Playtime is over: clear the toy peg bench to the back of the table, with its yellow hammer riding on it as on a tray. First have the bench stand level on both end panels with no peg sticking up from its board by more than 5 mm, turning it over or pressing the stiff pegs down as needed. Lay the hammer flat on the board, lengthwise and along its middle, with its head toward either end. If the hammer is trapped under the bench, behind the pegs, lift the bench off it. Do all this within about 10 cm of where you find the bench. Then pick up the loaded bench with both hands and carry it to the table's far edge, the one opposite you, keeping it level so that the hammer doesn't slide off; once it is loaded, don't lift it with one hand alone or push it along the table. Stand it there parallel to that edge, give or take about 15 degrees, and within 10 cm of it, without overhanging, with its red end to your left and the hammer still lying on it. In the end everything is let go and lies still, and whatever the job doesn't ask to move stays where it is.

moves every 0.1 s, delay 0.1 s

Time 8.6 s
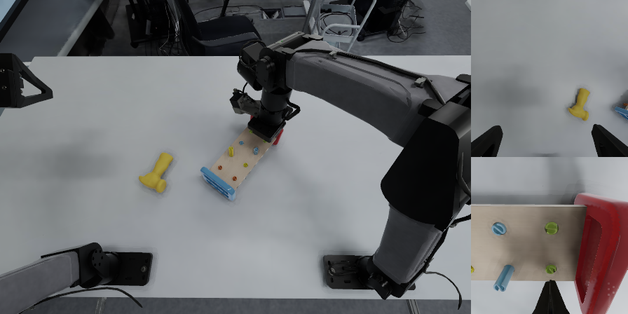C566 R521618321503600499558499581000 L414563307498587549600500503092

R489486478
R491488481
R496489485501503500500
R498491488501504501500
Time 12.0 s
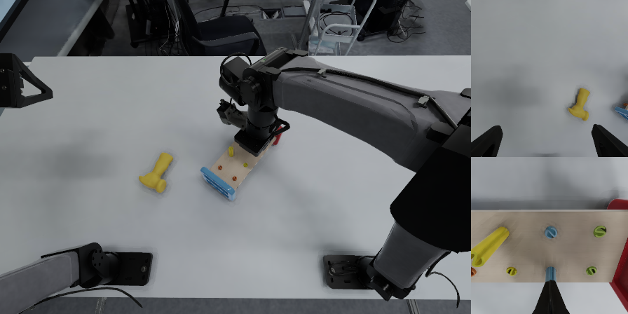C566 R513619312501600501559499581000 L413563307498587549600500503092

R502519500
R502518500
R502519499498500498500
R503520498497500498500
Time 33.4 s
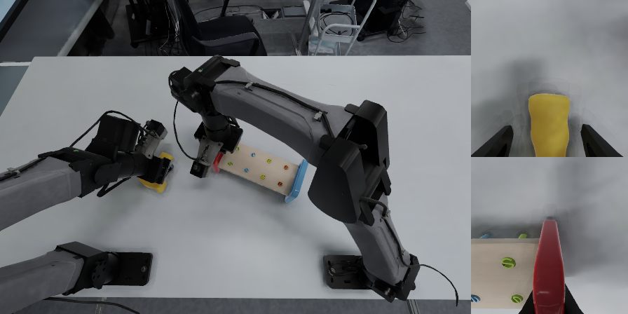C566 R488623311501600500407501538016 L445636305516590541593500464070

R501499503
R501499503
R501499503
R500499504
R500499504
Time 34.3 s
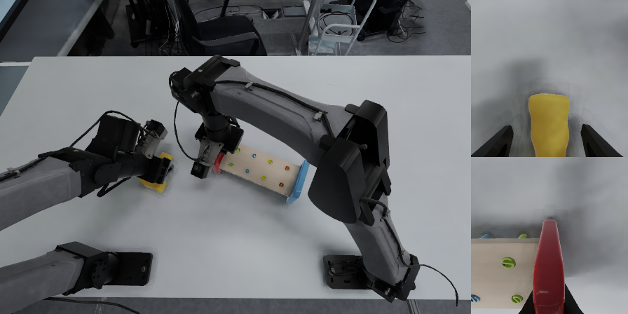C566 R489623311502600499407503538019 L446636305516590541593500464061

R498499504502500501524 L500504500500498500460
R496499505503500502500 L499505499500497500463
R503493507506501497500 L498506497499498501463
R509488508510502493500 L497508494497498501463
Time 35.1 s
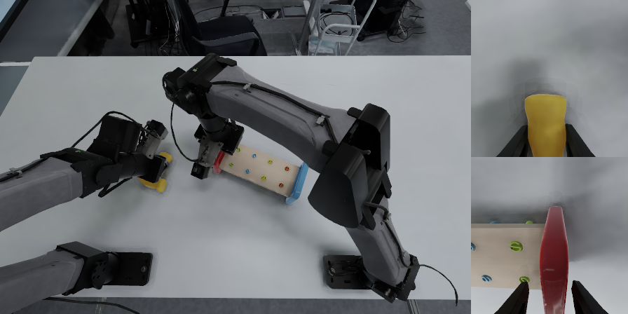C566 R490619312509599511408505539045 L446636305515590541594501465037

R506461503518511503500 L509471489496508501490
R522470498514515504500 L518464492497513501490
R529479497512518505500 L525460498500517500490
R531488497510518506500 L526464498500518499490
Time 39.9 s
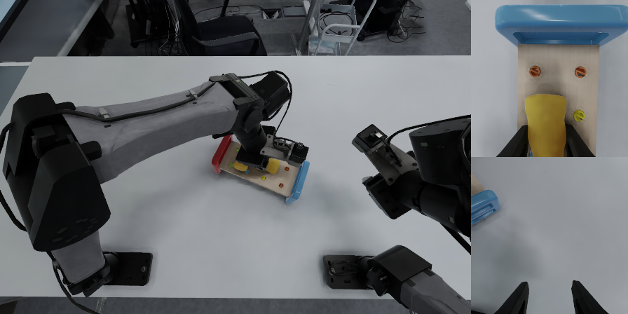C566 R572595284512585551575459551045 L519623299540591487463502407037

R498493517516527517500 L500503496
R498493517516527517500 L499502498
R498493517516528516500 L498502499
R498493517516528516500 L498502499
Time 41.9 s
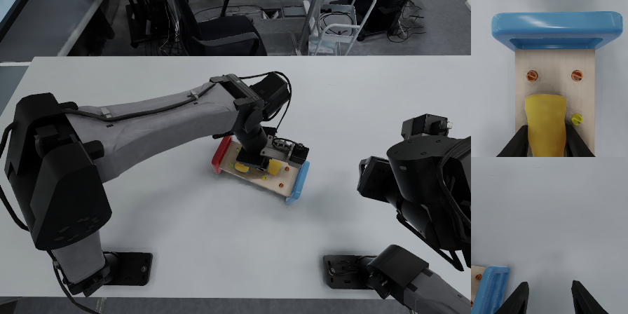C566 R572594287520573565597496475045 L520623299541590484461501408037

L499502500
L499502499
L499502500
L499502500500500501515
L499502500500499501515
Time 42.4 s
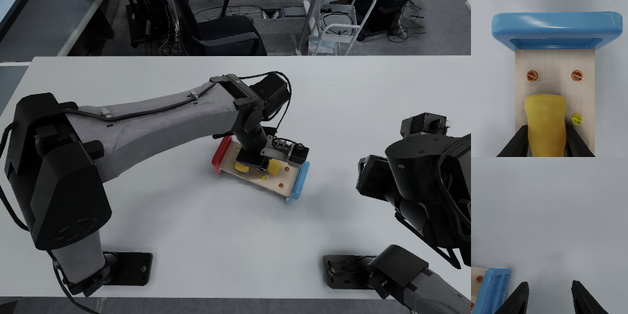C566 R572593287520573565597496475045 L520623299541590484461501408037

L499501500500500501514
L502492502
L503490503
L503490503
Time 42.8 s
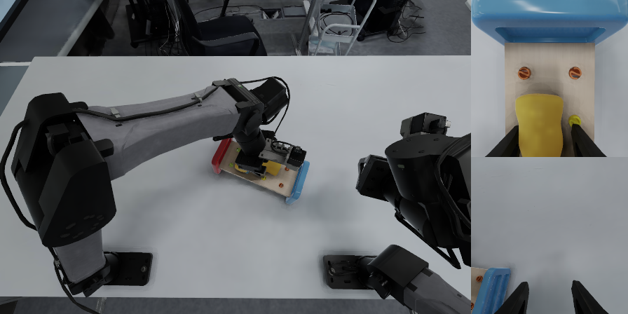C566 R572594287520573565597496475045 L519626298539590482461498408051

L503490503
L503490503
L500485500501499500500
L497480498499498501500
L501466503501495499500
L506453509503493496500
L510448513505492493500
L504446513507486490500
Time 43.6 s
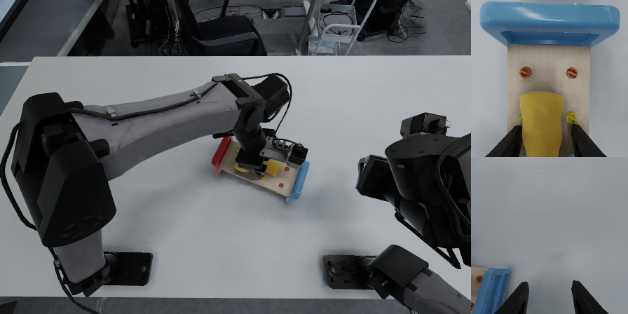C566 R572594287520573565597496475045 L519623298539590482463497407051

L496444512508480489500
L489449511509475487500
L489457514510472486500
L489468517510471486500
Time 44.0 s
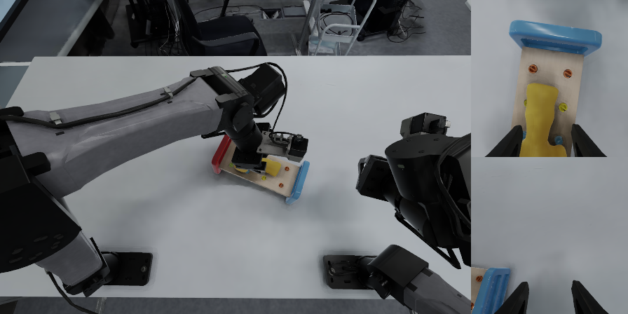C566 R572594287520573565597496475045 L516615296545589489477500403051

L491473521510470485500
L491472524512469484500
L492468524513469483500
L493465525514469483500
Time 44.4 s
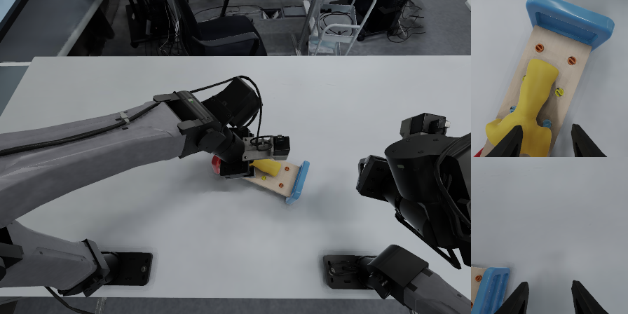C566 R572594287520573565597495475045 L509616295549587503502502400051

L494464526514468482500
L493465526513468482500
L491466525513468482500
L491465524514468482500
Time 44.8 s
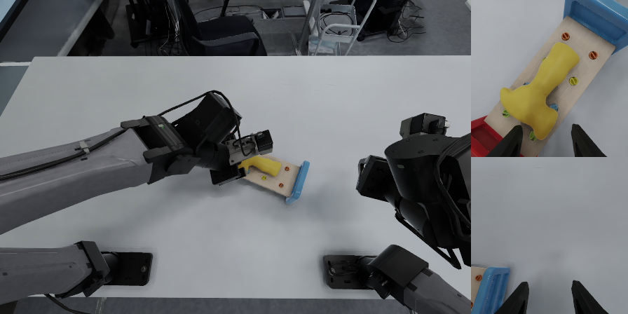C566 R572594287520573565597495475045 L504616296552583519525506403051

L491464523514468482500
L492463522514469482500
L491463522514468481500
R490504496503505502500 L490463522515468481500
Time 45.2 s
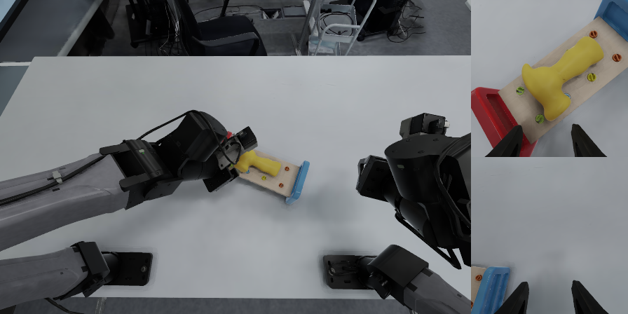C566 R572594287520573565597495476045 L498616297549578538552508415051

R480508493506510503500 L489463521515468481500
R471513490507513503500 L490464522514470481500
R474514490509517502500 L490466522514472482500
R477513491510518502500 L491467520513474483500
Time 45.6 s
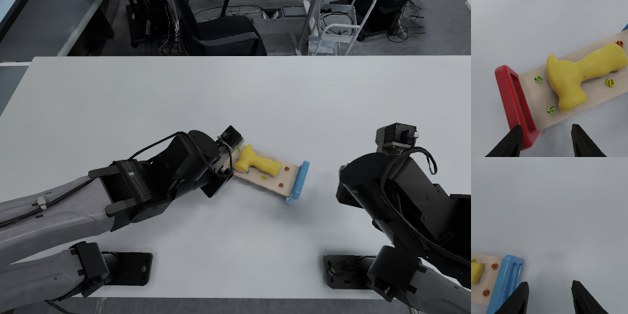C566 R561598284517574565597497478045 L493616297543572554572508431051

R488505496511517502500 L495467518512480485500
R486501497512515503500 L496468516512482485500
R480499497512512503500 L496469516512482484500
R471504495511509501500 L496469514512482483500
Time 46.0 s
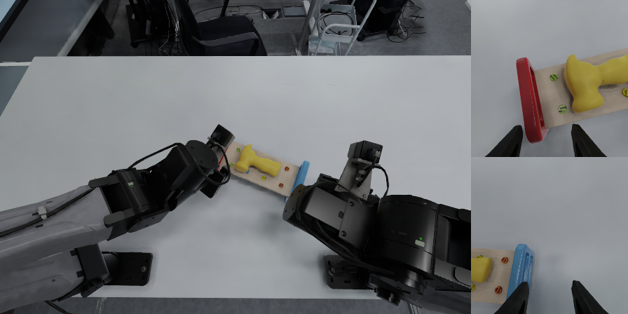C566 R551604281524572565595498468045 L490617299537569562582508443051

R479503497510508500500 L499467514512484484500
R481505500511507500500 L502468516513486484500
R479507502511505499500 L504471516513487483500
R479508502510503498500 L505473516512488484500
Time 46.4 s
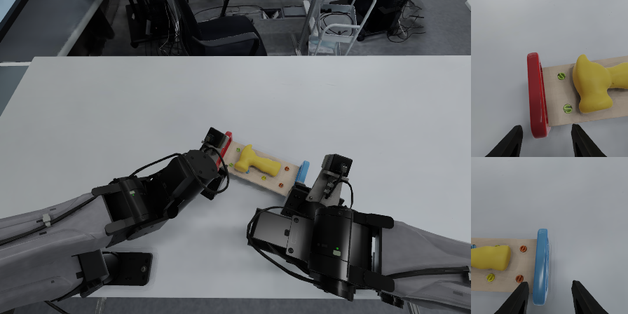C566 R541608278526569568593499465045 L489618299534565567587506451051

R488511506510503498500 L505482518510489487500
R498510510510503499500 L507488521509491489500
R504510512509502498500 L505494520508492491500
R508511511508501496500 L504492520508493491500
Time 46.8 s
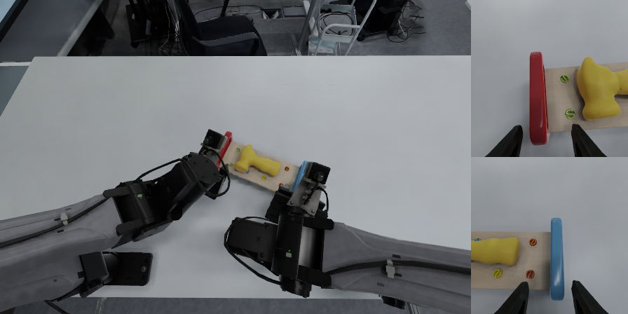C566 R535613278528566570593499463045 L489621300533564570589504455051

R512511510507501495500 L506486520509493490500
R513509509506501495500 L506483521509493490500
R513507509506501494500 L505482519509494490500
R513507508505500494500 L504482519509494491500
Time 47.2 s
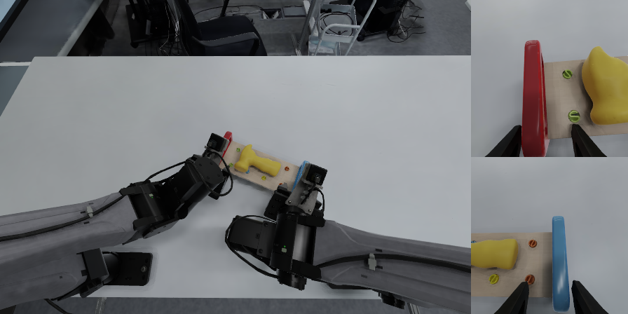C566 R536617280529564571593501462045 L490626301532564570589504455051

R513507508505500493500 L504484518508494492500
R514507507505500493500 L503486517507494493500
R513505507505500493500 L501487515506494494500
R512503506505500493500 L500487514506495495500
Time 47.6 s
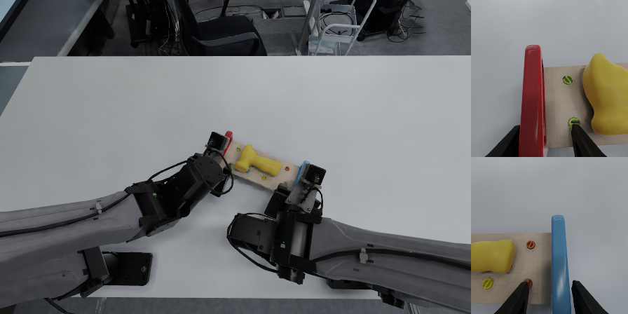C566 R537619281530563572592500462045 L491626303533561572590502456051

R511500505504500494500 L499487513505495495500
R511499504504500494500 L498487512505495496500
R512499504504500494500 L498487511505495496500
R512499504504500494500 L498487511505495496500
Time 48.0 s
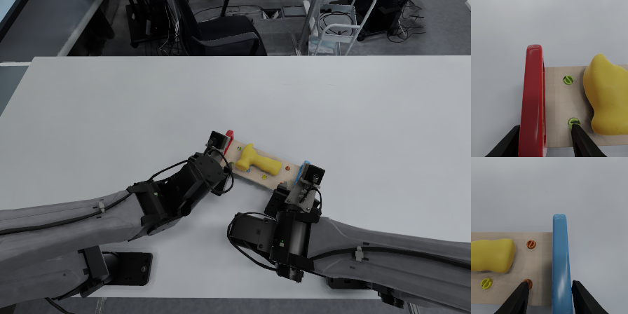C566 R537620281530563572592500462045 L491626303534561572590502456051

R510499503503500495500 L498487511505495496500
R506499502502500496500 L498487510505495496500
R504499501 L499487509505496496500
R503500500 L502489506504497496500
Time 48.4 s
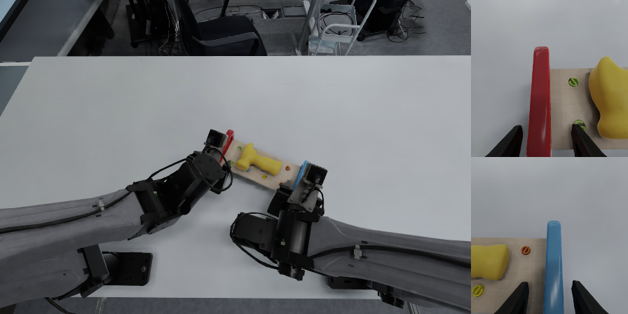C566 R539620282532559574592498462045 L490625305532560574591502459051

R502500499 L503491504503499497500
R502500499 L503493502502499498500
R502500499 L502495500
R502500499 L502496500
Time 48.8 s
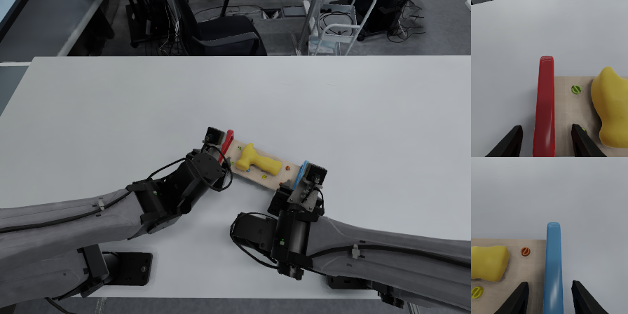C566 R539620282532559574592498462045 L490624306531557576592502461051

R502500499 L502496500
R502500499 L502496500
L502497500
L502497500
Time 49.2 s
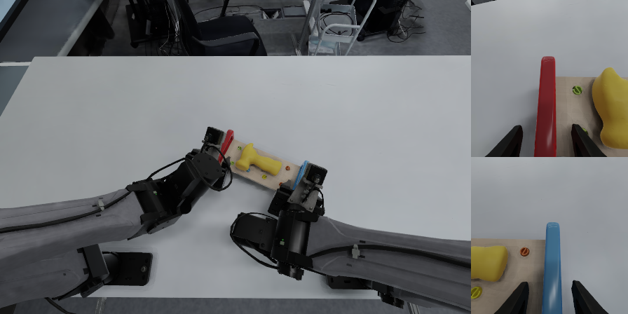C566 R539620282533558574592497462045 L490624306531557576592502461051

L502497500
L502497500
L501497500
L501498501
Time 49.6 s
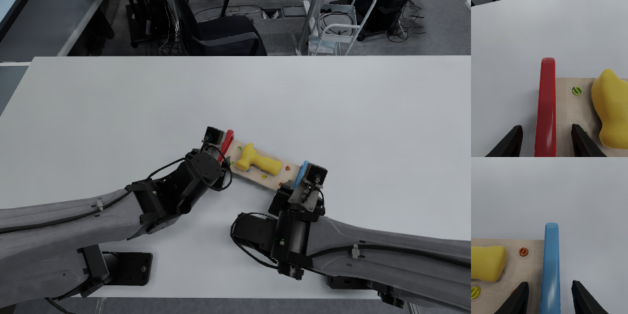C566 R540620282533558574592496462045 L490623306531557576592502461051

hold
hold
hold
R500501500500501501460 L501500501499501500460
R500501500500501501460 L500500501499502500460
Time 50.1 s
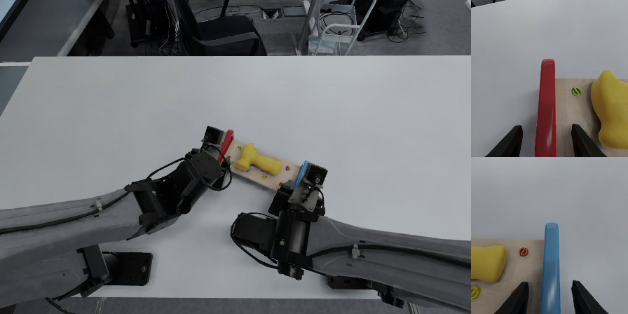C566 R540620282533558574592496462035 L490623306531556576592501461042

R500501500500502500475 L500500501499503500468
R500501500500502500484 L499500501499503500484
R500501500500502500484 L499500501500503500485
R500501499500501500484 L499500501500502500485
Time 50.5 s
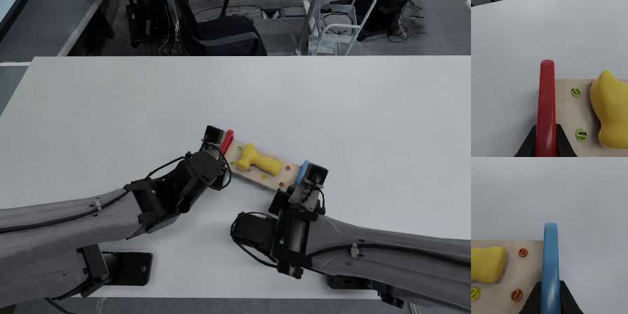C566 R540620283534558574592497461016 L490623307532557576592501461016

R499499500 L499498501
R500497500 L499495501
R499488505 L498487505
R499479510499499500490 L497478509
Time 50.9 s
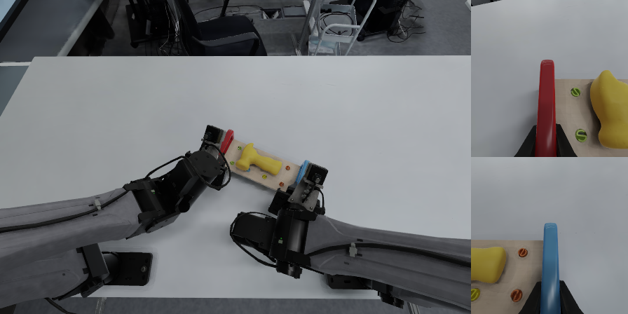C566 R540620283534558574592497460016 L490623307532557576592501460016

R493476522499495500490 L497476516500500500490
R490475533500491499490 L498476522
R487478536500488498490 L499480523501500500490
R485480541501488499490 L499482527502499499490
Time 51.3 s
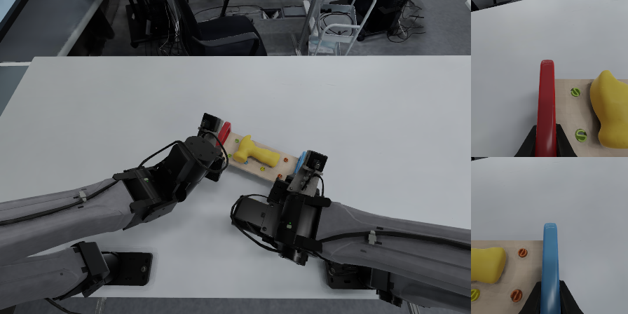C566 R538615289532560574593497462016 L488618311530559575593501462016

R486481544501488499490 L500483531502499499490
R488482543501489499490 L504485531502500498490
R489483545502489499490 L504487534502500498490
R490484548502489499490 L504488536503499498490
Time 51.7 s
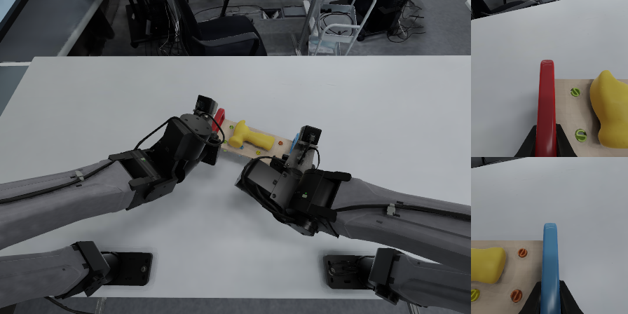C566 R536613300527561575595498468016 L485616320525559576595502468016

R489484548503489499490 L504489537503499498490
R488486550503489499490 L501491539503498498490
R487488552503489499490 L498492540503498499490
R487488553503489499490 L498493541503497499490
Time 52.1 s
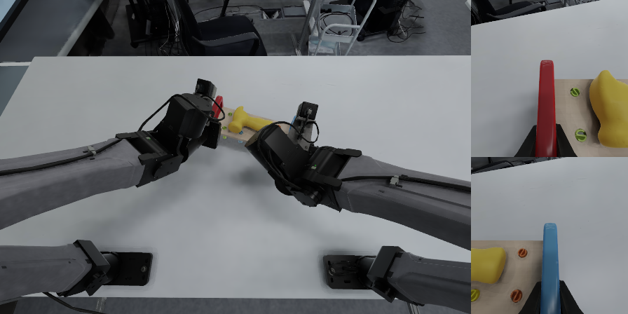C566 R537612312524561575596497472016 L484615329522560577596501471016

R488488554504489499490 L498491543503497499490
R489487555504490498490 L498491544504497499490
R490487554504490498490 L497490544504497499490
R490487554504490498490 L496490544504496499490
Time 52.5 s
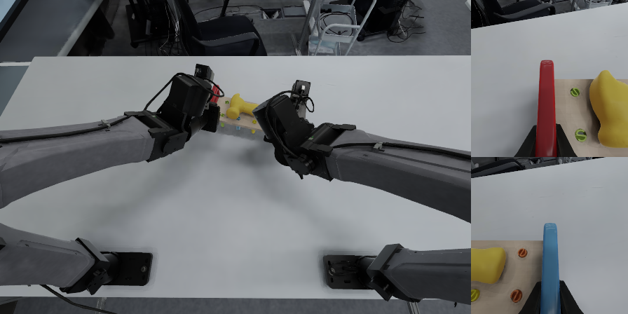C566 R535613328519563575597497478016 L482616342517561577597501477016

R491488554504490498490 L497489545505496500490
R492488554504490497490 L497489545505496500490
R492488554504490497490 L496489545505496500490
R491488554504490497490 L495489545505496500490
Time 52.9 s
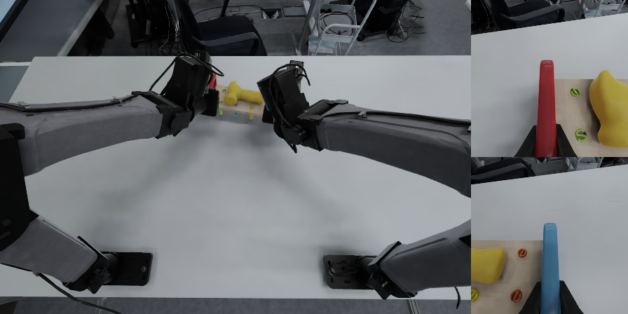C566 R534614342515564575599497483016 L480617353513562577598501483016

R492488554505490497490 L495489546505495500490
R492488554505490498490 L496488546505495500490
R492488554505490498490 L496488546506495499490
R491487554505490498490 L495488546506495499490
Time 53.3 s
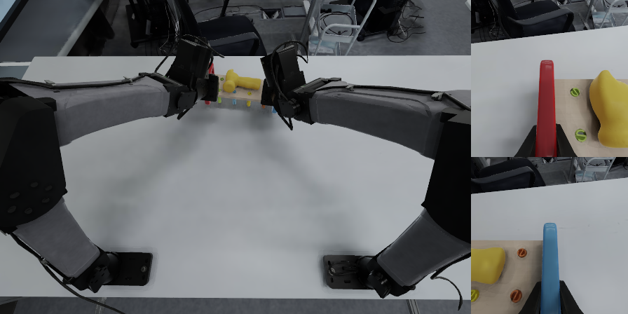C566 R533614357511565575599497488016 L478617365508563577599502488016

R491489554505490498490 L494489545506495499490
R492491553505491498490 L496491545506495499490
R493493548505491498490 L497492541506495499490
R493495547505492498490 L498494540506495499490
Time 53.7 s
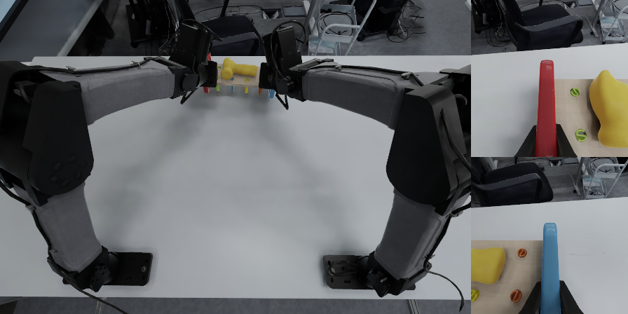C566 R531615372506565576600497494016 L476618377504562578600502493016

R494496544505493498490 L499495538506496499490
R494495542506493498490 L499495536507496499490
R496493530506494498490 L500493527507497499490
R496493526506495499490 L501493523507497498490
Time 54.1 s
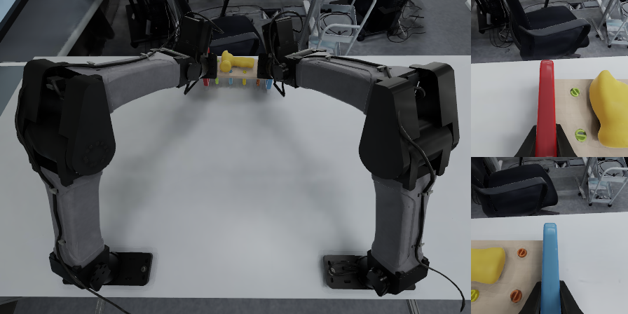C566 R530618384503564576600498498016 L475620387501562578600502497016

R497492525506496499490 L501493522507497498490
R496493526507496499490 L501494523507498498490
R497495524507496499490 L502495521507498498490
R497495519506496499490 L502494518506498498490
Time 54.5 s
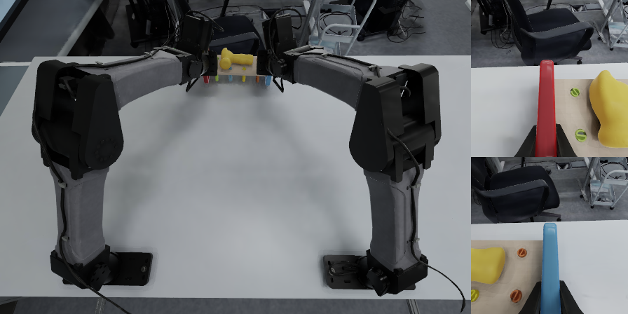C566 R530619388502564577600498499016 L474621391500561579600502499016

R497498516505497499490 L502497514506498499490
R496501513505497500490 L502500511505499499490
R496504511504497500490 L501502510505499499490
R497507510504497500490 L501505510505499499490
